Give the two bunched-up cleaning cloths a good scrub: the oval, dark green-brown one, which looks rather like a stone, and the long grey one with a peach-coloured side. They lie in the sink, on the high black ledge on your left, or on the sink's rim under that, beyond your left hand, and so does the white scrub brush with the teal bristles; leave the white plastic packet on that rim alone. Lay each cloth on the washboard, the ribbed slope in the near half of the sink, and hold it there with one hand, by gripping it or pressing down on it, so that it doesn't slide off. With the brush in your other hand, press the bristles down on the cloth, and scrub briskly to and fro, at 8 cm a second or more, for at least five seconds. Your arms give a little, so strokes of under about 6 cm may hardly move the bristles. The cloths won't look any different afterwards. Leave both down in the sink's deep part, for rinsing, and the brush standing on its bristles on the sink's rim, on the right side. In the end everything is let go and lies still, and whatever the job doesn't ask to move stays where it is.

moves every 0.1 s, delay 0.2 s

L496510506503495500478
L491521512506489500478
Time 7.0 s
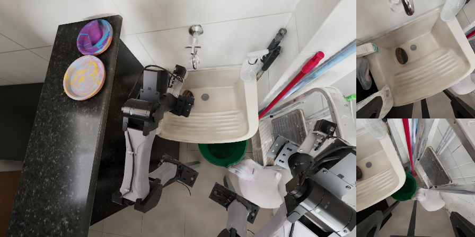C571 R552639261521587545589502455092 L466639307521587545589502455092

L483539524513479500488
L477544535521470499500
L474545546527464499500
L472540555532461499500
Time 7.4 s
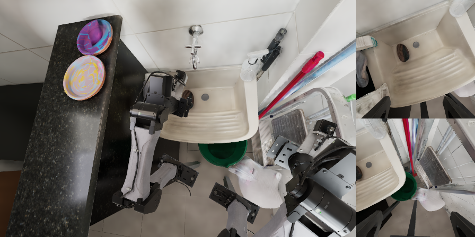C571 R552639261521587545589502455092 L462655309512588547594505467071

L473536560535460499500
L472533560537459498500
L472529561538458498500
L472530561537458498500
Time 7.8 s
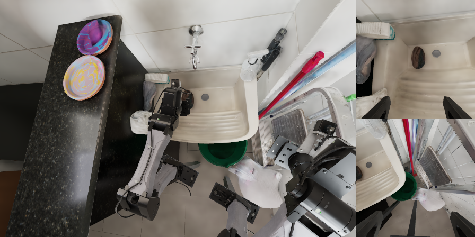C571 R552639261521587545589502455092 L453678319488577562599513503071

L474525560536458499500
L475519558537458500500
L477510557534456504500
L478505554530454507500
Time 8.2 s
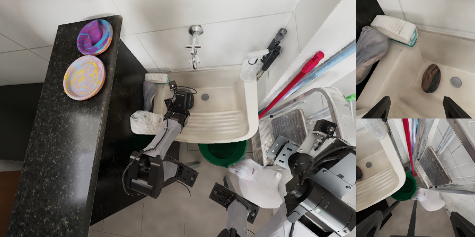C571 R552639261521587545589502455092 L445697334460562567590513541071

L481494557528453509500
L482491552526452511500
L481497534517457511500
L479504516510462512500
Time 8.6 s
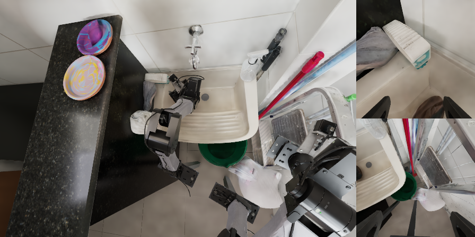C571 R552639261521587544589502455092 L441703354430545556564504577071

L479505499503470512500
L481504492499476512500
L481501486496483512500
L481499486495487511500
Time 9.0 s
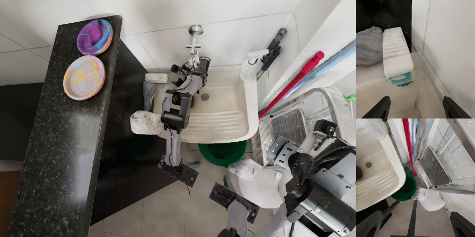C571 R552639261521587544589502455092 L441705365416538539540494592071

L483497485495491510500
L486495488495494509500
L488495489495497509500
L489496491495498508500
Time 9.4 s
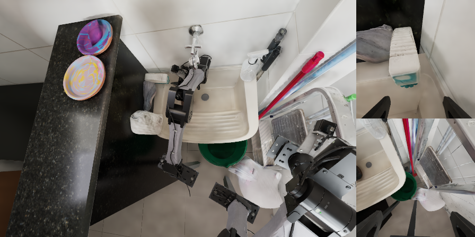C571 R552639261521587544589502455092 L439707364411536528528495596071

L490496493495498508500
L490497493495499508500
L492498494495499507500
L494499496496499505500
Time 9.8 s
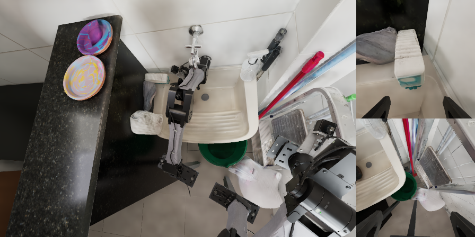C571 R552639261521587544589502455092 L438706363409533526527497596071

L497500497497500503500
hold
hold
hold
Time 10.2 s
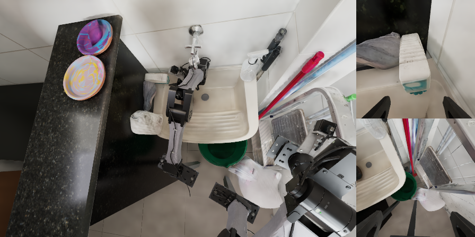C571 R552639261521587544589502455092 L436706362408530525526501596071

hold
L493500501
L485501503
L477501505
L473494509503500499500
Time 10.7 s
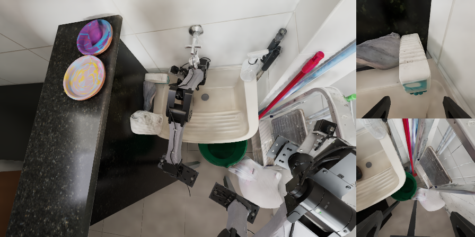C571 R552639261521587544589502455092 L435707361408530525526503596071

L478486513506501498500
L485480515508501497500
L493479515508502497500
L498481513508502498500
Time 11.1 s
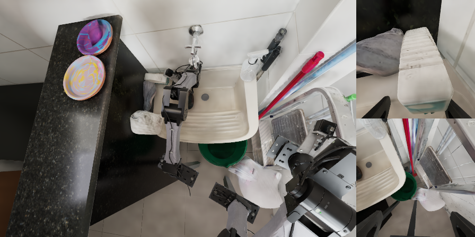C571 R552639261521587544589502455092 L426712360407530521525508597071

L500483509506502498500
L501484508506502498500
L501483507506501498500
L501482507506501497500
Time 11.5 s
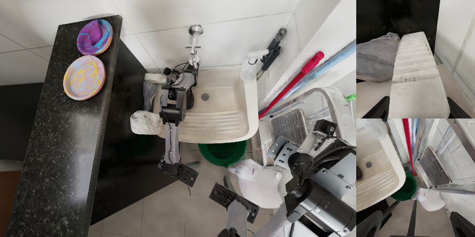C571 R552639261521587544589502455092 L424711362407530523526507596071

L501481506507501497500
L501481506507501497500
L501484506506500498500
L501491505504500498500
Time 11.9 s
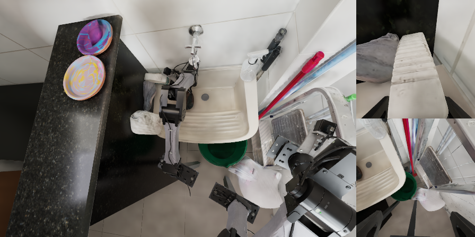C571 R552639261521587544589502455092 L424709362407529524526505596071

L501500502
L501502502
L501502502
L501502502
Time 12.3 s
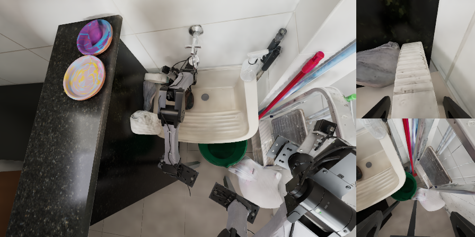C571 R552639261521587544589502455092 L424706363408529525526502596071

L501501502
L501501502
hold
L500503499
L500504498
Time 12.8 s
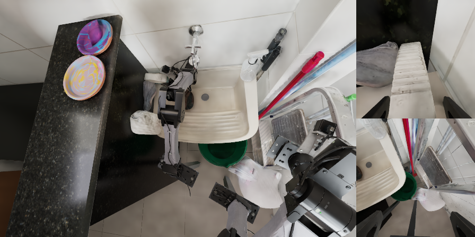C571 R552639261521587544589502455092 L425706364408530525527501596071

L500504498
L500504498
L500504498
L500504498
L500503498
L500503498
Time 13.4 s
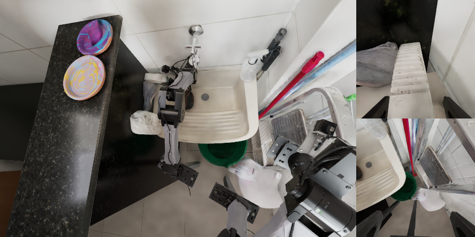C571 R552639261521587544589502455092 L425706364408530525526500596071

L500503499
L500503499
L500503499499500500460
L500503499499500500460
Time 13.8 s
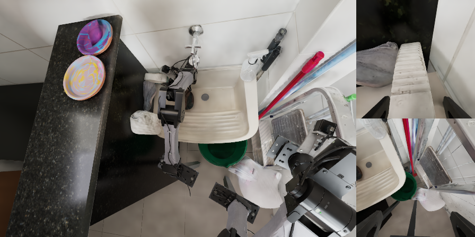C571 R552639261521587544589501455092 L425706364408530525526500596071

L500503500499500500460
L500503500499500500461
L500503500499501500461
L500502500499501500461
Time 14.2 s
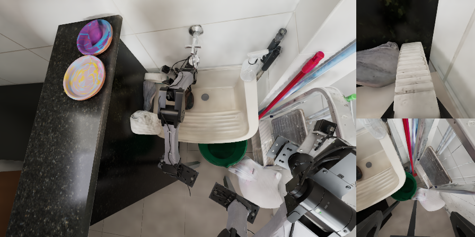C571 R552639261521587544589501455092 L425706364408530525526500596040

L500503500
L500503500
L500503500
L500503499
L500503499
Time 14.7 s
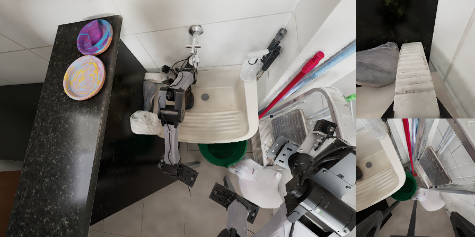C571 R552639261521587544589501455092 L425706364408530525527501596040

L500503498
L500503498
L500503498
L500503498
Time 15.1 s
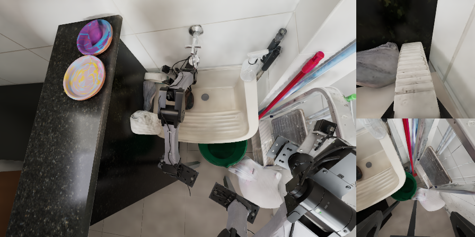C571 R552639261521587544589501455092 L425706364408529525527500596040

L500503498
R496504506499501501480 L501496497
R492509512499503503480 L503488496
R485517522497506506488 L511482488498509498490
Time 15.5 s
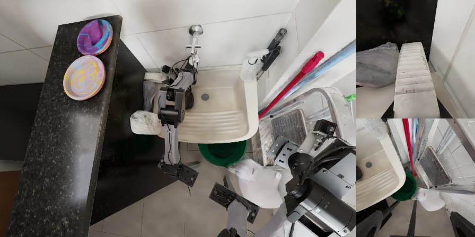C571 R552639261521587544589501454084 L425706364408529525527500596040

R482524531496509508500 L519476480497518497490
R482528537496511508500 L528473472496531495490
R483528537497513508500 L536471480499540493490
R483527537497515508500 L545469488503546492490
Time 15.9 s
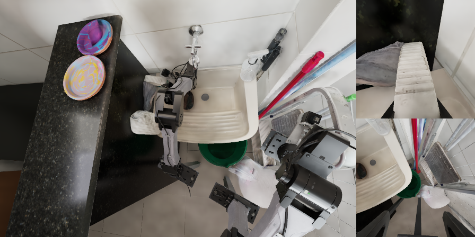C571 R545646270515591540588506453072 L425705354411533533537508593040

R483526537498516508500 L551468496506549491490
R482526538497515508500 L559469500507551494490
R482526538497515508500 L564470500508552497490
R481526538497515508500 L569471499509553499490
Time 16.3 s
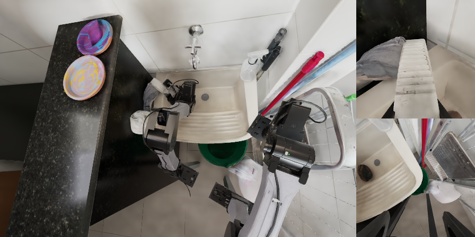C571 R537655281510594533583510445072 L434704341434543562571511569039

R481523540498515507500 L571470497509553500490
R480519541500514507500 L571468495510553500490
R480517542500514507500 L571463494511553499490
R480518542500514508500 L572460493512553498490
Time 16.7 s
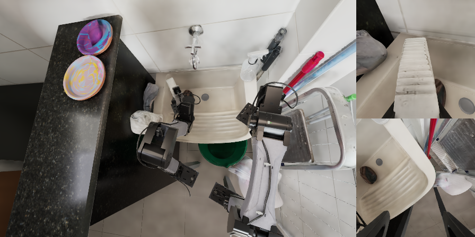C571 R529665291505597525575513435072 L449707334470548582595515526038

R478519542499513509500 L573461490512553498490
R476520541499513509500 L573463487512553498490
R474521541498512510500 L572465482511553498490
R472522540498512511500 L572466479510554498490
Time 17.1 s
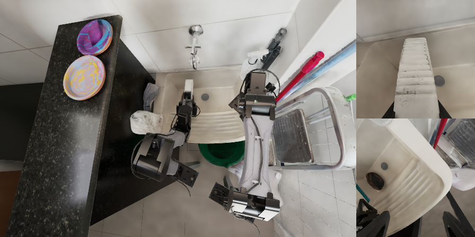C571 R524673303502598521566514427072 L465706328510550586597516480038

R471522539497512512500 L571467476509554498490
R474520533497511511500 L563471476508548499490
R476517527497509510500 L556472479507543498490
R480513517497507508500 L546468488509534497490
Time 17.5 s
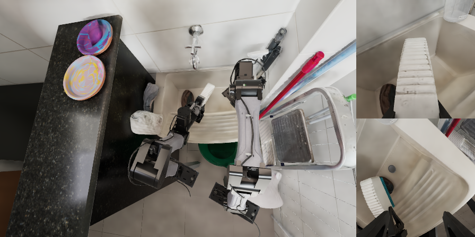C571 R517680315498598519559517421072 L480705322543551574580516442038

R483509512496506507500 L539466493509528496490
R487507506496504506500 L531468496509521495490
R488506504496503505500 L527469497508517495490
R490506497495502505500 L523470500508513494490
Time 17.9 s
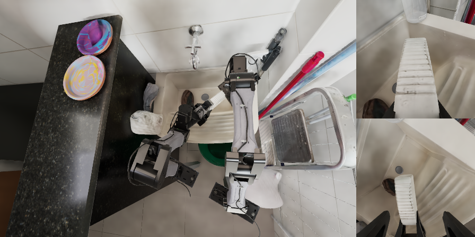C571 R513684323494598521552521417072 L489705316562554557559516421038

R491504496496501504500 L520469503509510494490
R492504494496500504500 L518468506509508493490
R493504494496500503500 L517468507509506493490
R493504494496500503500 L516468507509506493490
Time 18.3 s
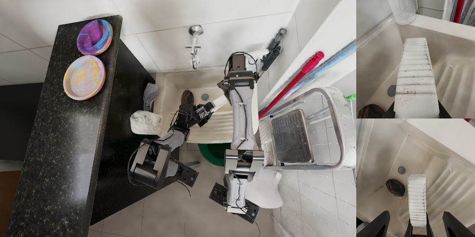C571 R512684324493598521550522416072 L491705314565554553554516417038

R493504494496500503500 L516468508509505494490
R494504494496500503500 L514471507508505494490
R495503495496500502500 L510477505507503495490
R498503497497500501500 L504489503503501497490
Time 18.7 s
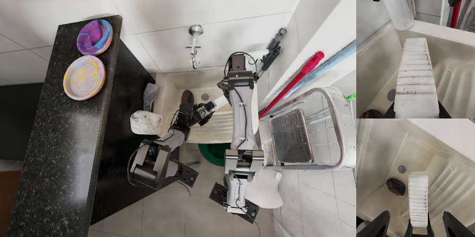C571 R511685324491598520550522416072 L493702315568551552552517416038

L502496501
L500498501
R501498501 L500498502
R500498501 L499498502
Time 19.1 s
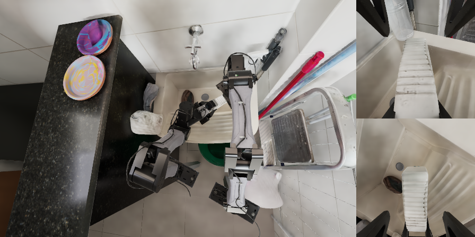C571 R510686322490598516549519415072 L495698316571547552550519415038

hold
hold
hold
hold
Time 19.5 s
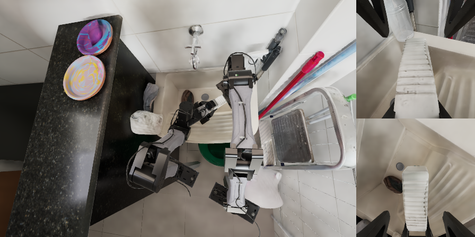C571 R510685322490598517549520415072 L495697316571546553550519416038

hold
R500509502502501496500
R499519504504502493500
R497529505505502492500
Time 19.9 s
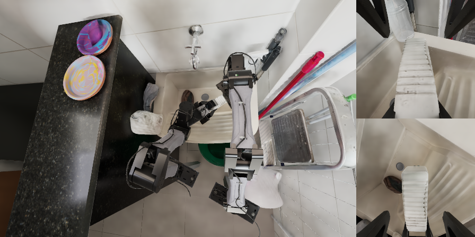C571 R510685322490598517549520415072 L495697316571546553550519416038

R498527509508502491500
R501513515511502492500
R504504517512502494500
R506496516511502495500
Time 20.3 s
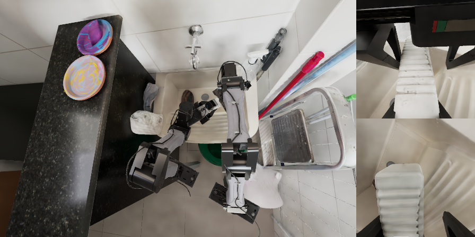C571 R506700320494599511550513415072 L495697316571546553550519416038

R506495512509502496500
R506492509508502496500
R506492506507501496500
R506491505506501496500
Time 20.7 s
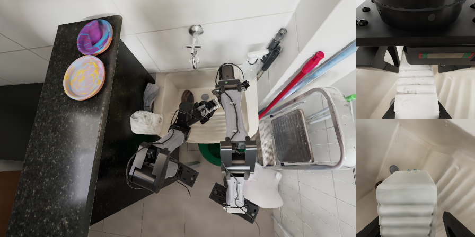C571 R506702323495599516549517415072 L495697316571546553550519416038

R506490504506501496500
R506488504506501496500
R506488504505501496500
R504488504505501497500
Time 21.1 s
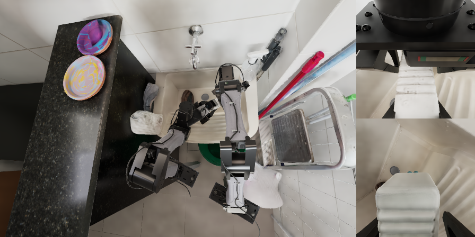C571 R506703323496598517549517415072 L495697316571546553550519416038

R503487504505500498500
R502491503503500499500
R501497501
R500502500
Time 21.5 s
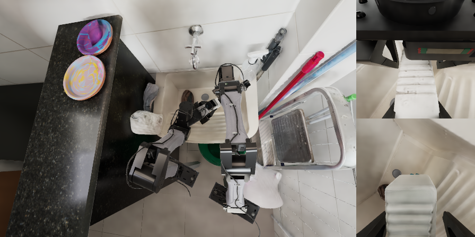C571 R507700324498598521549519415072 L495697316571546553550519416038

R500503500
R500503500
R500503500
R500503500
R500503500
R500503500
R500503500
R500503500
R500503500
R500503500
R500503500
R500502500
R500502500
R500503500
R499503499499500500460
R499503499499500500460
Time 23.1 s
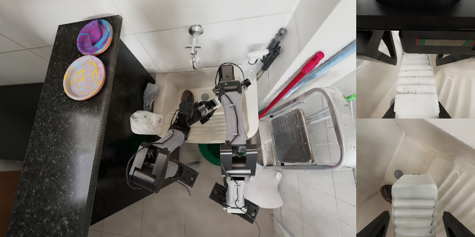C571 R508699324499597522549520415072 L495697316571546553551519416038

R499501499500500500460
R500501499500500500460
R500501499500500500462
R500501498500500500462
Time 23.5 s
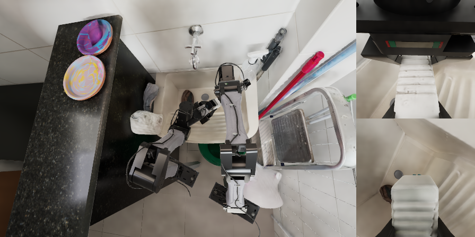C571 R508699324499598522549520415038 L495697316571546553551519416038

R500501498499500500462
R500501498
R500501498
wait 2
L500501500501501500540
L500500500501501500540
L501501499500501500540
L501501499500501500514
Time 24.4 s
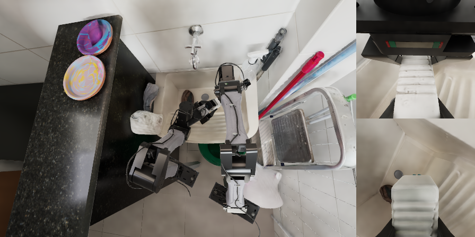C571 R508699324499598522549520415038 L495697316571546553551519416074

L501502498500501500509
L500502499
L500502498
L500503498
